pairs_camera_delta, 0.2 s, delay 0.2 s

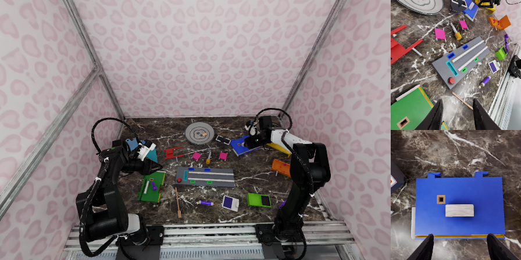R 325 78 996, -17 26 95, 92 -29 24, 61. L -175 171 793, 77 19 61, 61 7 -79, 39. Camera 874, 0 -66 -75

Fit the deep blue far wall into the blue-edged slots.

R: position x=+0 y=-3 z=+2 rotation rx=+0.5 ry=+0.2 rz=+0.0 grip=-1 | L: position x=+2 y=+0 z=-3 rotation rx=+0.1 ry=+0.6 rz=-0.5 grip=+1
